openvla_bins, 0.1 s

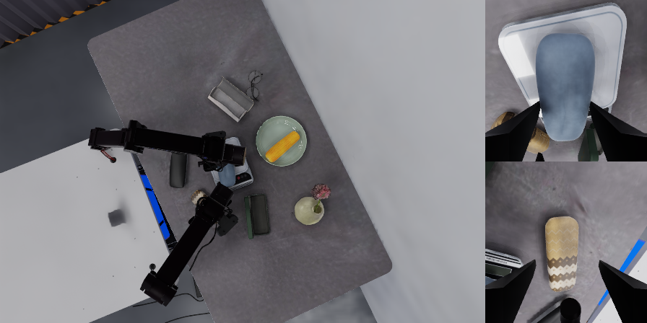R -123 187 1056, -14 19 97, -70 68 -23, 87. L -67 12 1073, 7 23 97, 99 -17 -3, 64. Camera 1147, 1 -7 -100

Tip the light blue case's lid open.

128 128 128 128 128 128 255 129 128 125 129 139 127 166
